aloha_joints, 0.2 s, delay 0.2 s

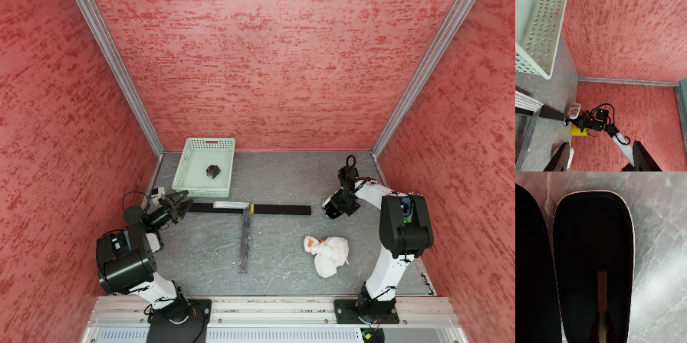R joints 2 110 70 -39 4 54, 379 -305 31, 19 -7 -98, -78 -62 -10, 6. L joints 29 93 24 69 75 -90, 336 306 188, 70 -72 0, 1 1 100, 54. Camera -118 47 899, 63 0 -78, 0 -100 0
[0.513, 1.617, 0.416, 1.197, 1.309, -1.579, 0.58, 0.031, 1.912, 1.214, -0.688, 0.076, 0.936, 0.06]

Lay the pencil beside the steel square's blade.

[0.513, 1.617, 0.416, 1.197, 1.309, -1.579, 0.58, 0.238, 1.662, 1.248, -0.952, 0.112, 0.900, 0.00]
